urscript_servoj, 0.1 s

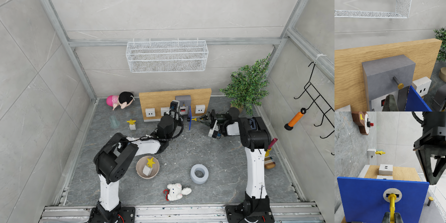R joints 2 137 74 82 -89 -75, 445 -120 124, -2 100 1, -4 -1 100, 4. L joints -41 110 61 49 -18 -2, 454 -11 212, 93 -38 -1, -38 -93 3, 0. Camera -132 49 879, 65 0 -76, -1 -100 -1
servoj([0.0391, 2.3986, 1.2906, 1.4265, -1.5486, -1.3022]) # right
rq_move(245) # right
servoj([-0.7077, 1.9270, 1.0576, 0.8588, -0.3157, -0.0286]) # left
rq_move(255) # left

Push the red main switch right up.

rq_move(255) # right
servoj([-0.7113, 1.9573, 1.0430, 0.7736, -0.3101, -0.0392]) # left
